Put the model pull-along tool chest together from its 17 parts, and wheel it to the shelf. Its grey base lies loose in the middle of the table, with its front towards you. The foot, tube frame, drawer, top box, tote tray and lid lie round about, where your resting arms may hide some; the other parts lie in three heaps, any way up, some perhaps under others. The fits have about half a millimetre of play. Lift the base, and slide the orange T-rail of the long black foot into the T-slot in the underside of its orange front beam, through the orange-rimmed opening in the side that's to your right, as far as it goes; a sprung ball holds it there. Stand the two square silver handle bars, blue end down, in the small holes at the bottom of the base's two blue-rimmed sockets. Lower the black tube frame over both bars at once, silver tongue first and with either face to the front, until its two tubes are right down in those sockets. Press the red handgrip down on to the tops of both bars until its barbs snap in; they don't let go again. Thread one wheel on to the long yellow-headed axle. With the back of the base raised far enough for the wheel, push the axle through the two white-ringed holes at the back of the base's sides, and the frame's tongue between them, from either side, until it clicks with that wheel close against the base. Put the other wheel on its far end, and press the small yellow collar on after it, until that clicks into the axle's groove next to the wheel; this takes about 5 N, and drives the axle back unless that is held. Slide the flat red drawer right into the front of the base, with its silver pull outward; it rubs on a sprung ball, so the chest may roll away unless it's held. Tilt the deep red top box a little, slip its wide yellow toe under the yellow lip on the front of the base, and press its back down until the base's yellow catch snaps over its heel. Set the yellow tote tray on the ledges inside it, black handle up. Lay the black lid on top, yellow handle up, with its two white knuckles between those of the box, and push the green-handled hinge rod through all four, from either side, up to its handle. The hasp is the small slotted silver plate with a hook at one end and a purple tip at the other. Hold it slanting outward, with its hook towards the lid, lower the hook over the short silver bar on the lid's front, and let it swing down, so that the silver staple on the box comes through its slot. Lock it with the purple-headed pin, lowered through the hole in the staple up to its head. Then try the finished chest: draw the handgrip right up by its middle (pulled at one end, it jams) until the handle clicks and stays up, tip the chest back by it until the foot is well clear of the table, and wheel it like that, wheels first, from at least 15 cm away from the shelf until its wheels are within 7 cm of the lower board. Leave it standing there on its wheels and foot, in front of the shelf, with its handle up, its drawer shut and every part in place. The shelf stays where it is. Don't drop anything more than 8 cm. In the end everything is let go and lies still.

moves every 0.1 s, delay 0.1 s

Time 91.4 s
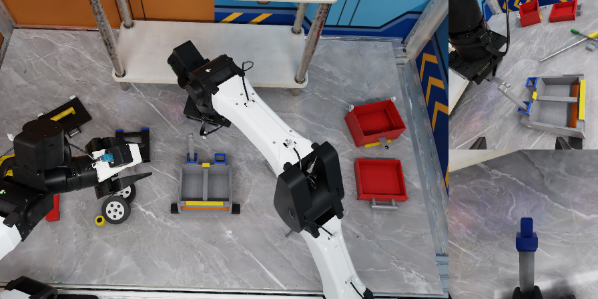C564 R499700365502594533596508472010 L469674326582540541528534410053

R508448487505500506491 L506478499516491496500
R508444488506500507491 L505476501517490495500
R509445486505500507491 L505477500518489495500
R510440484505500508491 L508475495520490495500
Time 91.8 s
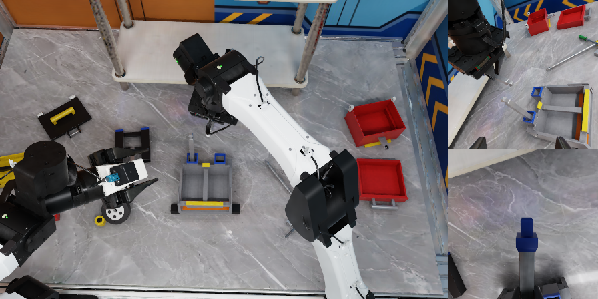C564 R501690362498594535595512473010 L472671322581533549532545417053

R508446488506500507491 L504475499517491495500
R505443483507500509491 L502472501518489493500
R502443478506500510491 L504472498519488493500
R501445475506500510491 L506473493520489493500
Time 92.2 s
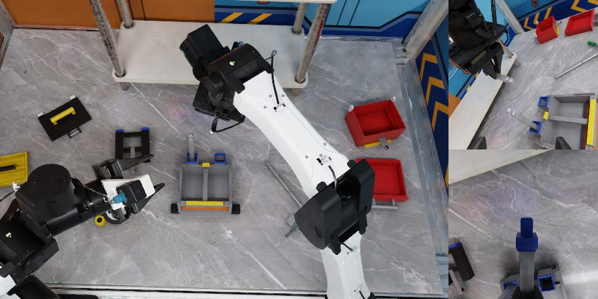C564 R503680358495593537595517473010 L476668318580525555535556425053

R499453475501501516491 L507467494523487491500
R495461476496501521491 L505464497527484490500
R492470475491500524491 L506467505522486491500
R491476476489500526491 L504469515516487492500
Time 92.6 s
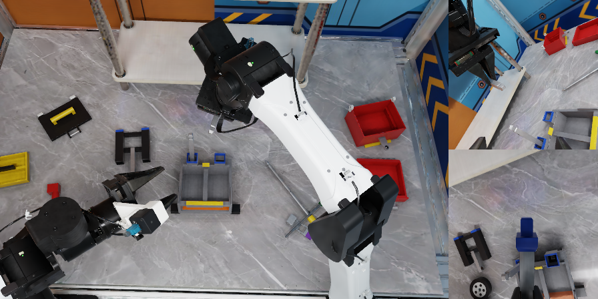C564 R503670353483592537592528472010 L482665311579512560538567436053

R490479474488500527491 L503470524511488492500
R486477473489500528491 L506474523508491493500
R481473474491500530491 L503469516508494491500
R478472475492500531491 L499462510508495489500
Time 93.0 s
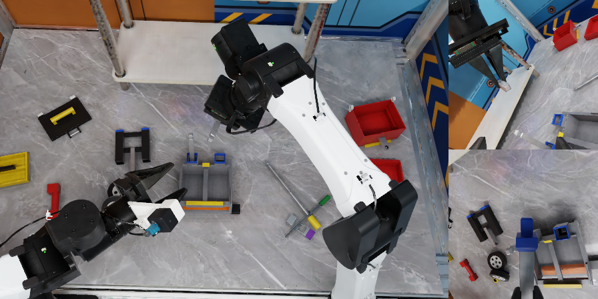C564 R502671346466591522584540464010 L485668316575512566540571442053

R478472476492500531491 L497462506508496489500
R478472477492499532491 L497467505507496491500
R478471480493499531491 L496470505507497492500
R479470482494499528491 L496471505506497492500
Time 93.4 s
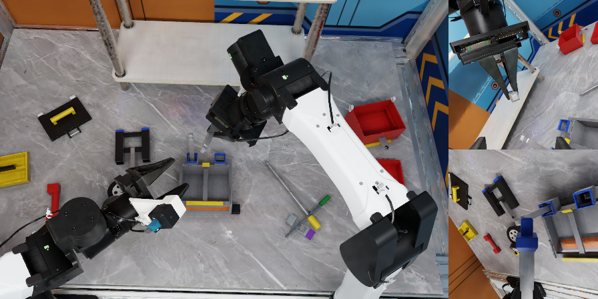C564 R498672339446583512572553455010 L486665317574508567543571444053

R481469485496499525491 L497475504505497493500
R485469489500499520491 L498482502504498495500
R488470490501499517491 L498491501502499497500
R489470491501499517491 L499497499
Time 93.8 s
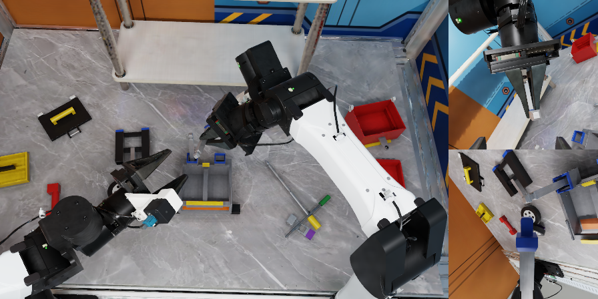C564 R494671335432573506561560449010 L485658318573500569549570448053

R490472490500499517491
R490473489499499517491 L500502499
R490473489500499516491 L501504500
R492472491502499514491 L501504500
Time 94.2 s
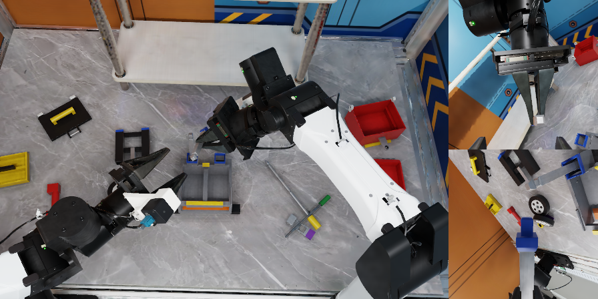C564 R492671333426567503555563445010 L485657318572499569550570449053

R494472494504498511491 L501504500
R495472496505498509491 L501504500
R496473496505498508491 L501504500
R497474496505498507491 L501504500
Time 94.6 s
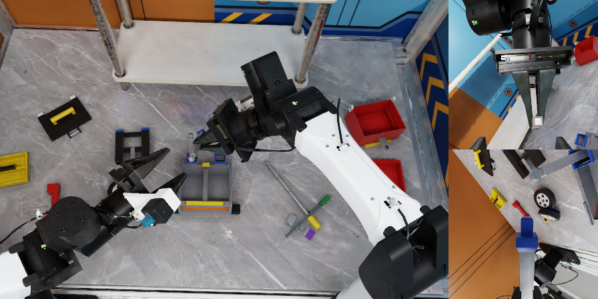C564 R491670332423563502551565444010 L485657318572499569550570449053

R497475496505498507491 L501504500
R498478497505499506491 L501503500
R498483499504499504491 L501503500
R499491500 L500502500
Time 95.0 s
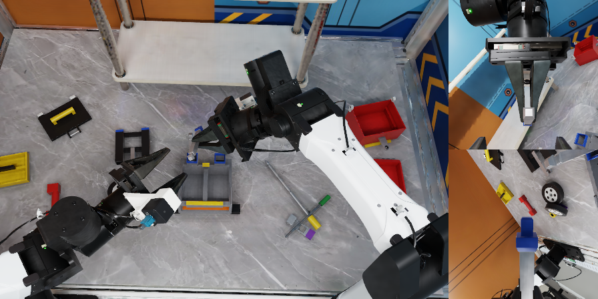C564 R491665331420559503549569447010 L485657318572499569550570449053

R499498501 L500502500
hold
hold
hold
hold
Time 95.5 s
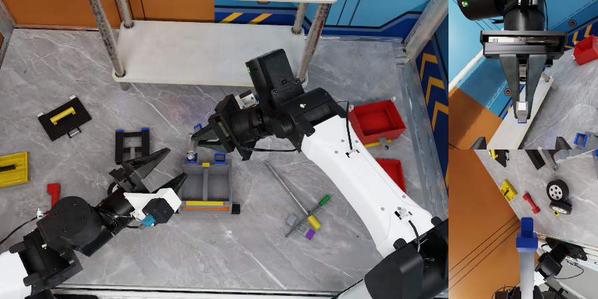C564 R490663330419558504548571448010 L485658318572499569550570449054

R500502501
R500503501
R500503501
R500502501
R500502501
R500503501
R500504500
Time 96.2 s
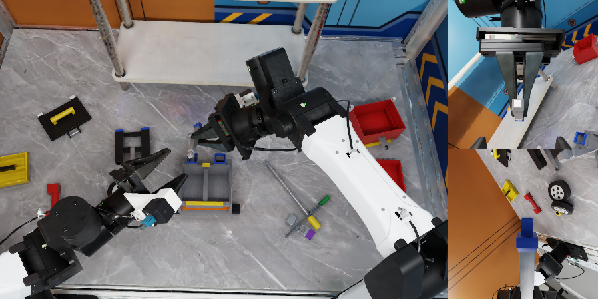C564 R490663331418558504548571448010 L485658318572500569549570449054

R500504500
R500504500
R500503500
R500502500
hold
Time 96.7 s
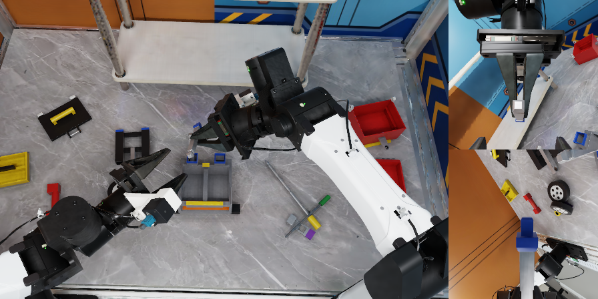C564 R490663331419558504548571448010 L485658318572500569549570449054

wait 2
L504500503
L507500507
L511498510
L512491511
L512483510504501496500
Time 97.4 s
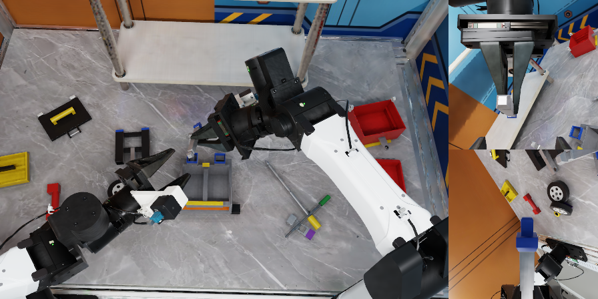C564 R490663331419558504548571448010 L487662321572505570547571447054

L511480509505501495500
L510482507504502495500
L510483506504502495500
L510483505504502496500
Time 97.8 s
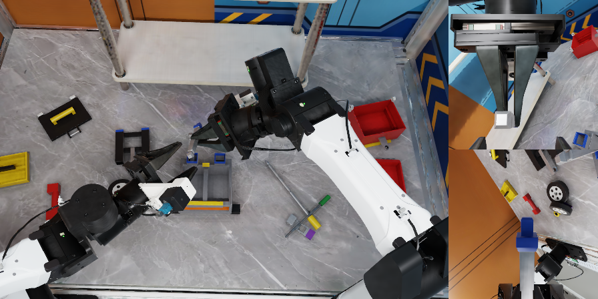C564 R490663331419558504548570448010 L489662324571504570547571447054

L510483505504502496500
L509483504504502496500
L506484503504501496500
L505485501504501496500
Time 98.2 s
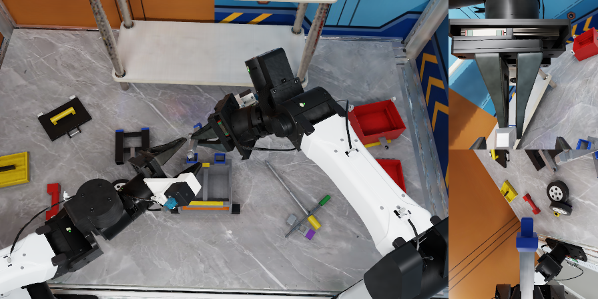C564 R490663331419558504548570448010 L491661325572503570547571448054

L504486500503501497500
L503487500503501497500
L503487500503501497500
L503488500503501497500
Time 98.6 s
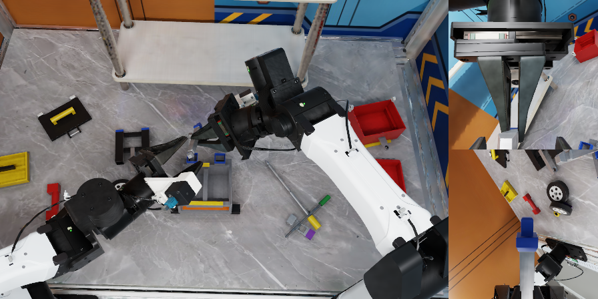C564 R490663331419558504548570448010 L491660326572502570548571448054

L503489500503501498500
L502493500
L501497499
hold
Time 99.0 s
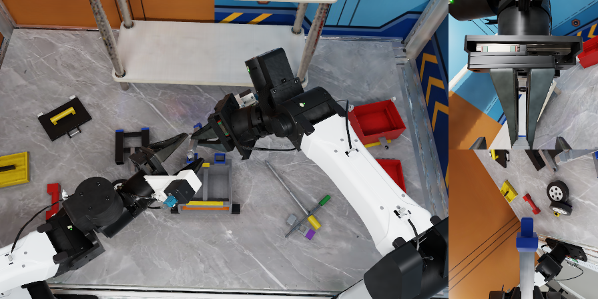C564 R490663331419558504548570448010 L492658326572499569550571449054

hold
hold
hold
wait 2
L500501500499500500460
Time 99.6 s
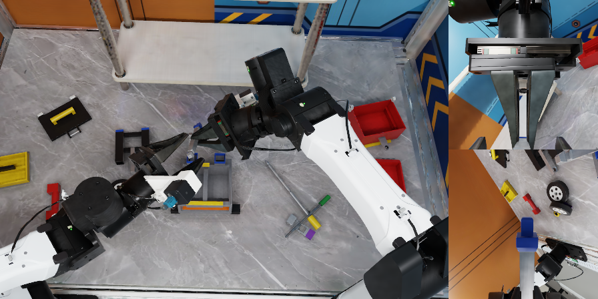C564 R490663331419558504548570448010 L492657326572499569549571450054

L500502500499500500460
L500501500499500500465
L500501500499500500485
L500501500499500500490
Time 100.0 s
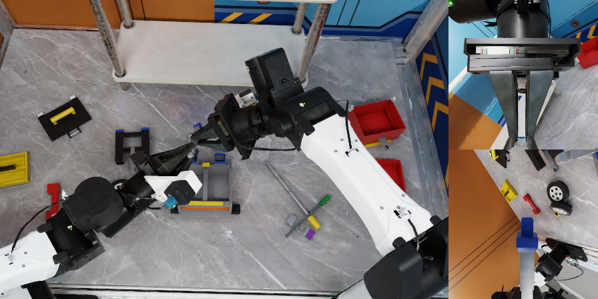C564 R490663331419558504548571448010 L492657326573499569549571449010

L500501500499500500490
L500501500500500500490
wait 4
R500500500499500500515
R500501500499500500515
R500500500499500500512
hold
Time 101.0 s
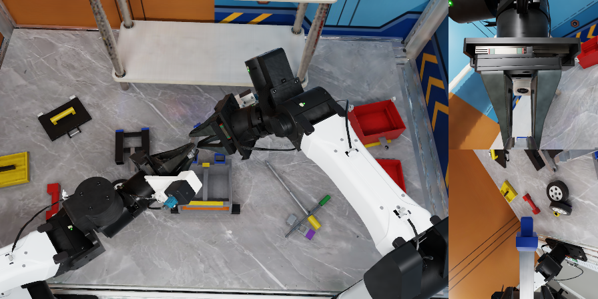C564 R490663331419558504548570448023 L492658326573499569549571449010

hold
hold
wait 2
R510491500 L497500496
R521485499 L494500493
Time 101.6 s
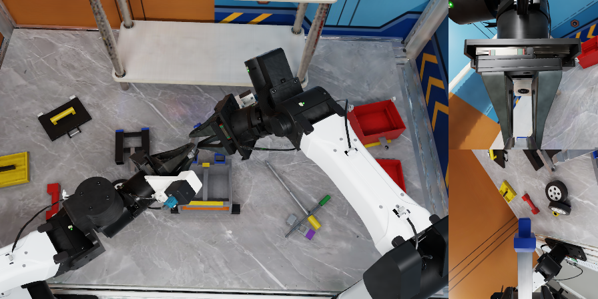C564 R491664331419559504548570447023 L492658326573499569549571449010

R531483500503498500500 L493500491498498499490
R536484498506496499500 L492500491496496498490
R529491493512491499500 L502503499490491497490
R521496491517487499500 L509506508485486496490
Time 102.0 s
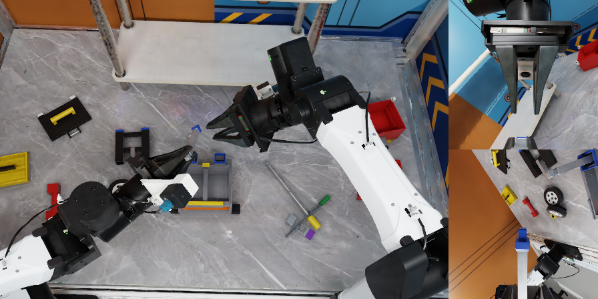C564 R500660334420559506549571449023 L491656323572498569551569449010

R515500490521484499500 L514506516481482495490
R514502491523483499500 L514501521480479494490
R515506493524483498500 L512500522480477493490
R515508494524483498500 L511502521480477493490
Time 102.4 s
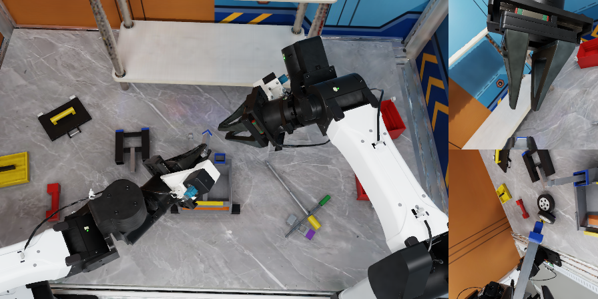C564 R504661334420560506556577469023 L498657326563508577561558445010

R515509495525483498500 L509507520480477494490
R515509495525483498500 L506510519479477495490
R515508496526483499500 L504512518479477495490
R514507497526483499500 L502514517479477495490
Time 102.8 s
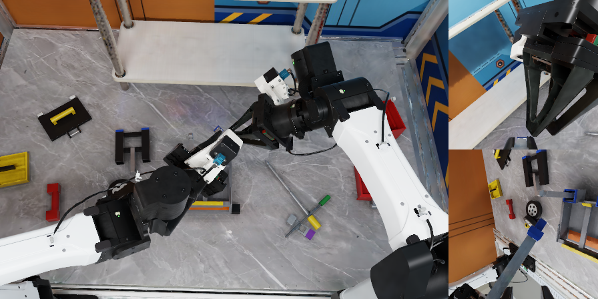C564 R509665334421561507561579494023 L505657332548519586575542449010

R514507497527483499500 L499518515479478496490
R513506498527483499500 L497521514479478497490
R513506498528483499500 L494524514479479497490
R513506499528483499500 L491526514479478497490
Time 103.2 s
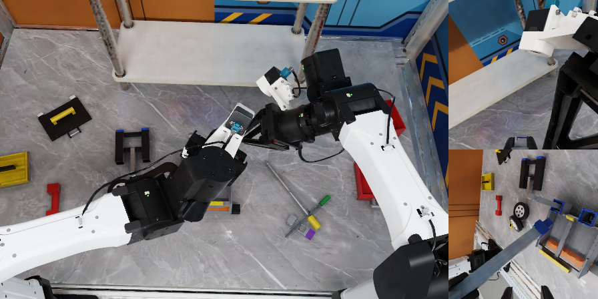C564 R513669335422562508562576521023 L509659337534533588587526457010

R512506499528482499500 L487528513479478497490
R512506499527482500500 L483529515479478498490
R512506499527482500500 L479530515479478498490
R512507498527483500500 L479531514478478498490
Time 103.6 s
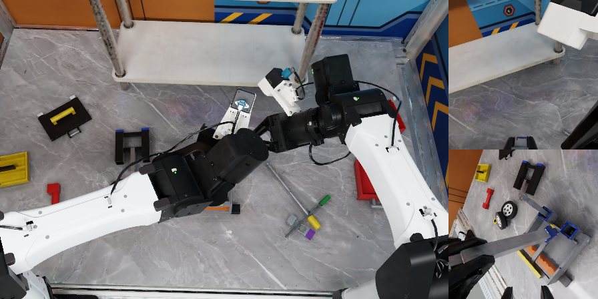C564 R518673336422562511558566547023 L510665342521549585595512470010

R511506498527483500500 L480532511478480498490
R511505498527482500500 L481533510477480498490
R511504499527482500500 L481534507478482499490
R511506498527482500500 L482535504479483499490
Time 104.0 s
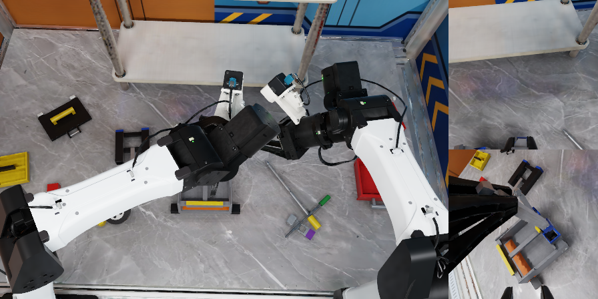C564 R522676337422561513551551569023 L508671348509563577599500488010

R510507497525483500500 L484536497484489502490
R508506496523485500500 L486534492489493503490
R506503496520487501500 L489530491494497504490
R506502496519487501500 L490523493496498505490
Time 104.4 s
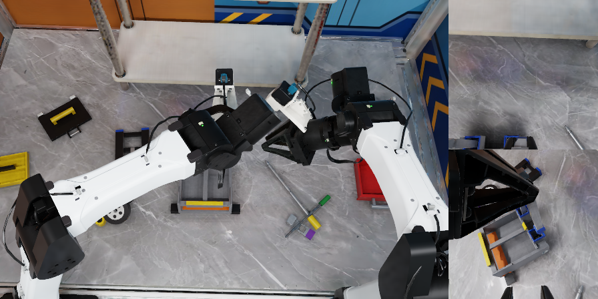C564 R526680338421560514541533585023 L506680349503573569600496499010

R506502496519487501500 L492512495498499504490
R506502496517488501500 L495502498
R503502495512491502500 L494502498499499503490
R503502495511492502500 L493503497499499504490
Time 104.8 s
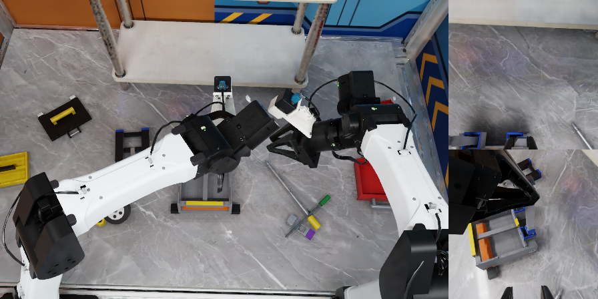C564 R528681339421559516532517593023 L506684348502574567600497500010

R503503494510492502500 L493502497499500504490
R505505495511491501500 L493503497499500504490
R504504495511492501500 L493502498499500504490
R502504494507494502500 L494502498499500503490
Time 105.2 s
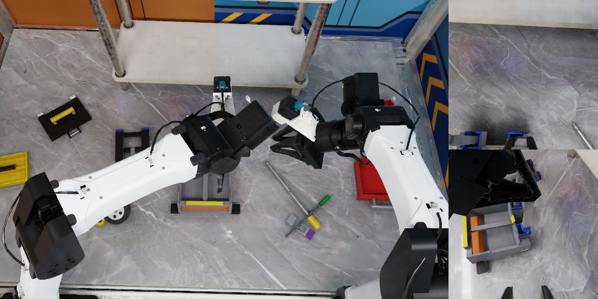C564 R530681340420558517525506597023 L505684348501574567600498501010

R500504493503496502500 L496501499
R498502493501497503500 L497500499
R498501493499498503500
R498501493498499503500
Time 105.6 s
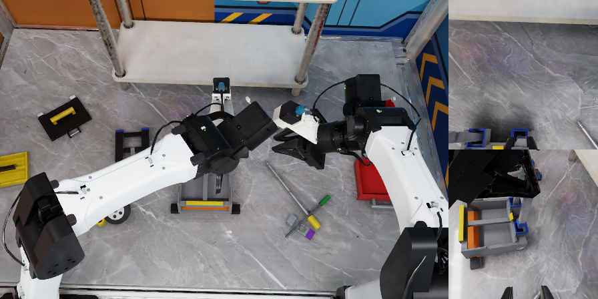C564 R530682340420558517521500598023 L504684348500575566600500501010

R499501493498500503500
R499501494498500502500 L500498501
R499500496 L500498501
R499497498 L500498501
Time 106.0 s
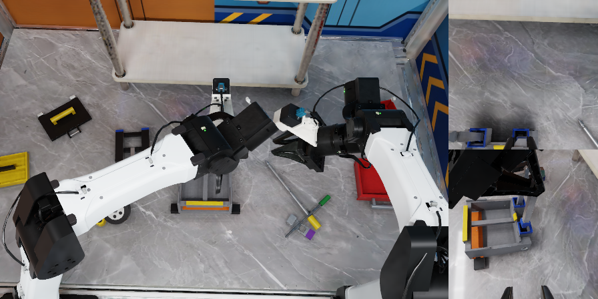C564 R530683338419556516520502598023 L504685347500575566600500501010

R500497499 L500498501
R500498499
R500498499
hold
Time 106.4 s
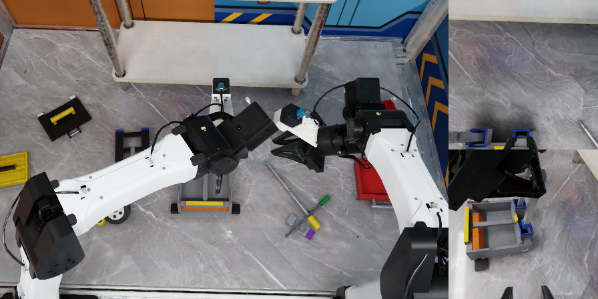C564 R530683338418556516520502598023 L504685348499575566600500501010

hold
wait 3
L500499501501500500490
L500498502502500501490
L500499502
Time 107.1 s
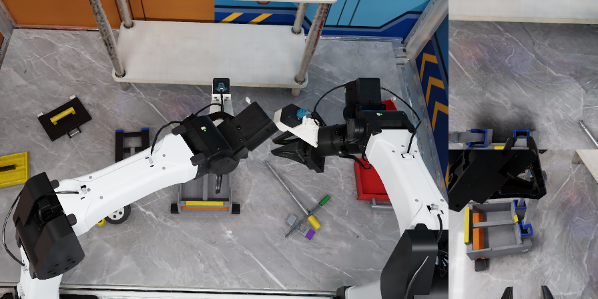C564 R530682338418556516520501598023 L504685348499575566600501501010

hold
hold
hold
hold
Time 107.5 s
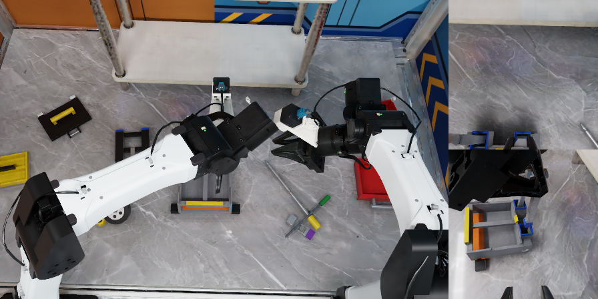C564 R530682338418556516520501598023 L504684348499574567600501501010

hold
L501505499
L501509499
L501508499
L501507499
L502506500
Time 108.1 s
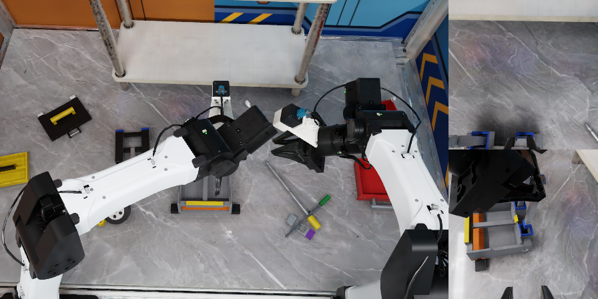C564 R530682338418556516520501598023 L503687348498574567600502501010

L501507499
L501506499
L502506499
L502507498
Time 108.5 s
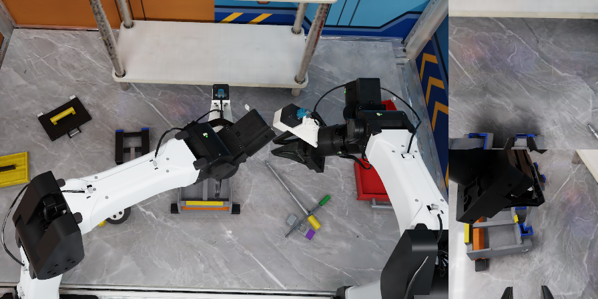C564 R530682338418556516520501598023 L503689348498574567600502501010

L501506498
L501506498
L501506499
L501506499
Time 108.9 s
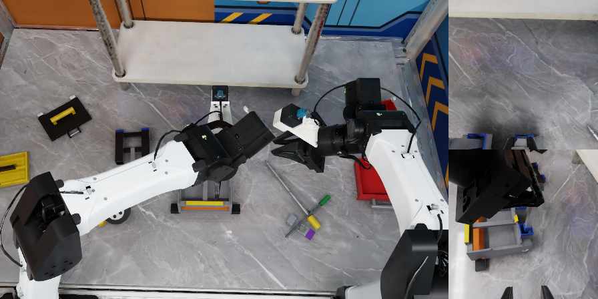C564 R530682338418556516520501598023 L503690348498573568600501501010

L501506499
L501506499
L501506499
L501506499
L501506498
L501506498
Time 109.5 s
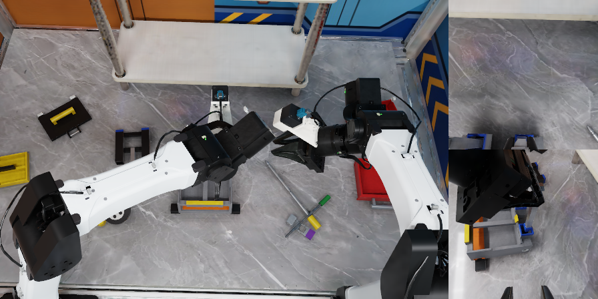C564 R530682338418556516520501598023 L503690348498573568600501501010

L501505498
L500499500
L500491502501500500490
L501491502500500500490
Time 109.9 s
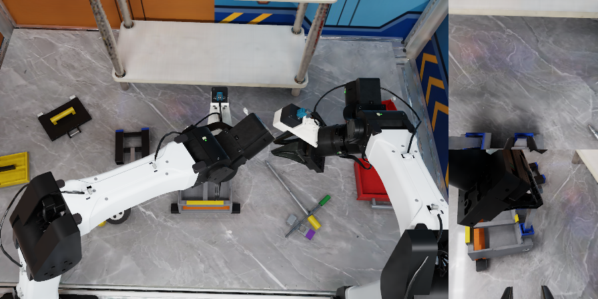C564 R530682338418556516520501598023 L503691348498573568600501501010

L502492501499500500490
L502492501
L502493501
L502495501
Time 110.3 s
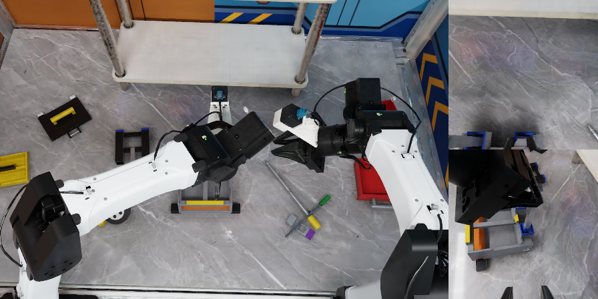C564 R530682338419556516520501598023 L503690348498574568600501502010

L502495502
L502495502
L501496501
L501497500
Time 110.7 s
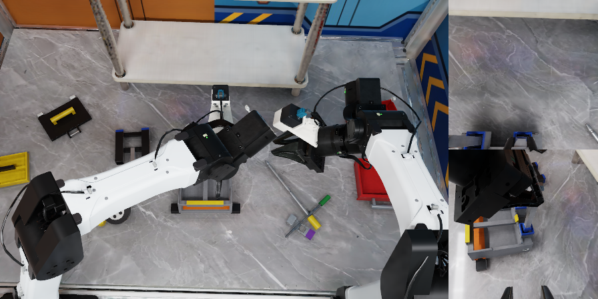C564 R530682338419556516520501598023 L504689348498574567600501502010

hold
hold
hold
hold
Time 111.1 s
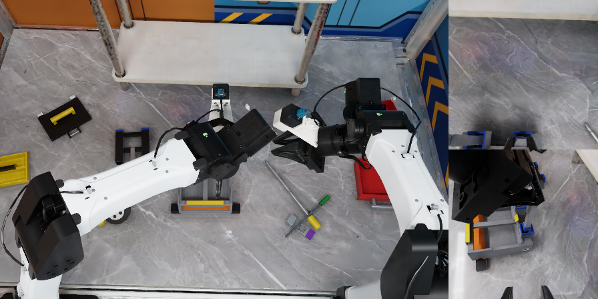C564 R530682338419556516520501598023 L504689348498574567600501501010

hold
L500503500
L500506500
L500509500
L500510500
L499510499
L499508499
L499507499
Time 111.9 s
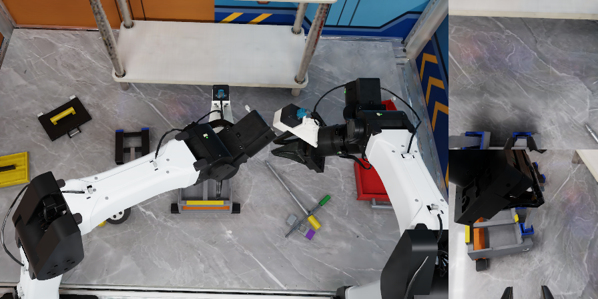C564 R530682338419556516520501598023 L504689348498574567600501501010

L498507500
L498507499
L499505499
hold
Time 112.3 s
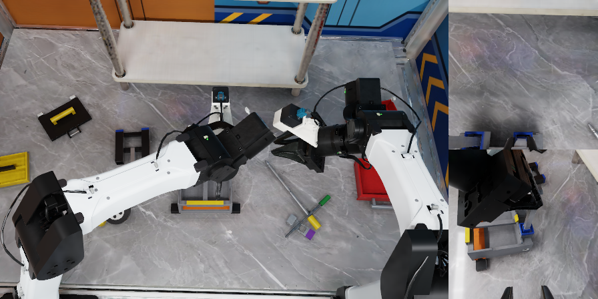C564 R530682338419556516520501598023 L503691348498574567600502501010

hold
hold
L499501500
L500503499
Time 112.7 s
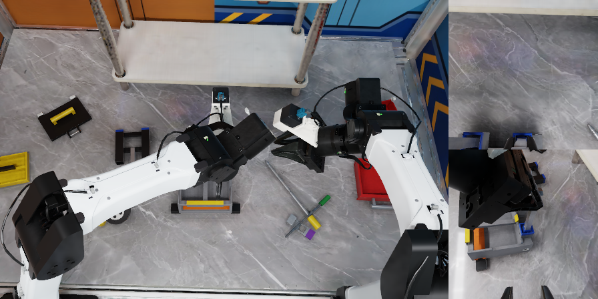C564 R530682338419556516520501598023 L504691348498574567600501501010

L500505498
L500506498
L501507498
L500508497499501500490
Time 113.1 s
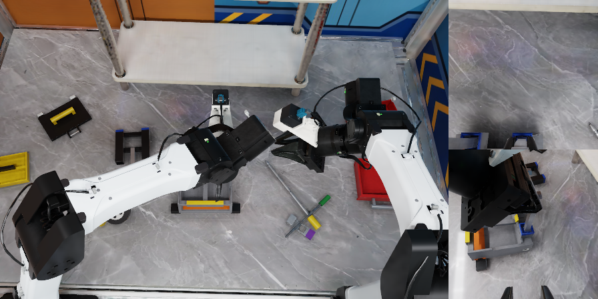C564 R530682338419556516520501598023 L504693348498574567600501501010

L499511497
L499512497
L499512497
L500512497
